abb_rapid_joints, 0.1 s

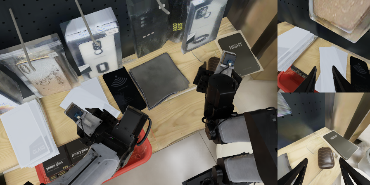R joints -14 85 8 53 23 12, 293 -382 65, 72 -58 -38, -64 -77 -3, 80. L joints -55 104 52 -18 -58 -76, 315 47 73, 80 34 -49, 47 -87 15, 40. Camera 51 -4 801, 34 -15 -93, -41 -91 0
T_ROB_R: MoveAbsJ [-14.0,85.2,7.7,53.3,23.1,11.5], vmax, fine, tool0;
T_ROB_R: g_MoveTo 79.9;
T_ROB_L: MoveAbsJ [-54.6,103.7,52.4,-18.5,-58.1,-76.4], vmax, fine, tool0;
T_ROB_L: g_MoveTo 40.2;

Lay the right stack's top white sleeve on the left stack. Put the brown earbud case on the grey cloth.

T_ROB_R: MoveAbsJ [-13.8,85.6,7.3,57.8,24.2,12.7], vmax, fine, tool0;
T_ROB_R: g_MoveTo 79.7;
T_ROB_L: MoveAbsJ [-55.2,107.2,55.4,-24.1,-61.0,-81.3], vmax, fine, tool0;
T_ROB_L: g_MoveTo 40.5;
